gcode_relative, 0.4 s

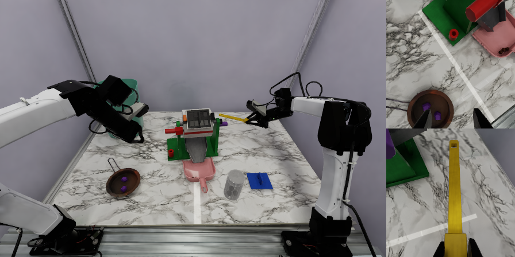R 504 -282 128, 36 71 -60, 93 -32 18, 20. L 263 205 223, 32 -31 -89, -54 -84 9, 40. Camera -176 7 636, 77 -1 -64, 0 -100 1

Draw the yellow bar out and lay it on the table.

T1 G91 G1 X12.3 Y-1.3 Z-57.7 A0.4 B5.0 C-4.8 S0.0
T2 G91 G1 X-13.6 Y40.2 Z-71.7 A6.8 B12.1 C24.9 S40.1
